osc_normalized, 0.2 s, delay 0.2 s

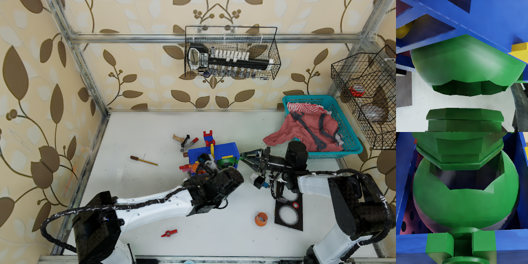R 353 -102 161, 32 94 -10, 16 5 99, 16. L 270 -41 172, 70 -37 -61, 25 -68 69, 44. Camera -120 54 893, 63 2 -78, 1 -100 -2

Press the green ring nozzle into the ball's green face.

[0.000, 0.000, 0.000, 0.000, 0.000, 0.000, 0.72, 0.000, -0.002, 0.001, 0.000, 0.000, 0.000, 1.00]
